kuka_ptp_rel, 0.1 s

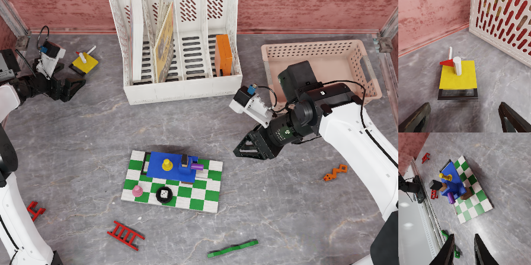R joints 18 97 79 -61 -43 -24, 288 -91 166, -9 69 -72, 69 -48 -54, 25. L joints 21 138 97 -9 45 40, 568 382 36, 66 -52 -55, -61 -79 1, 88. Camera 12 -6 847, 42 1 -91, 2 -100 -1

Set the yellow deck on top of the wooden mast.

R: GRIP(25.3)
L: PTP_REL {A1 -0.03, A2 -0.19, A3 -0.05, A4 -0.14, A5 -0.25, A6 0.01}
L: GRIP(90.2)
